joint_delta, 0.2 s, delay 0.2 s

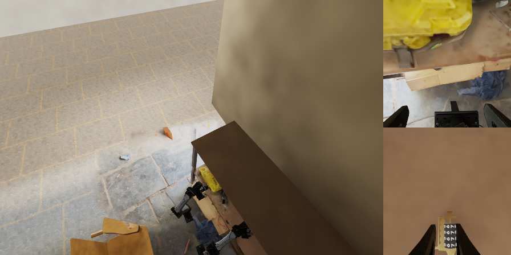R joints 8 99 100 -55 28 32, 443 -235 321, 58 -40 -71, -55 -83 1, 25. L joints 22 62 91 -91 11 20, 190 263 367, 49 -1 -87, -1 -100 0, 92. Camera -125 -211 2218, 24 55 -80, 92 -40 0

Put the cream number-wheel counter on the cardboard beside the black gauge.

R493503517477497503487
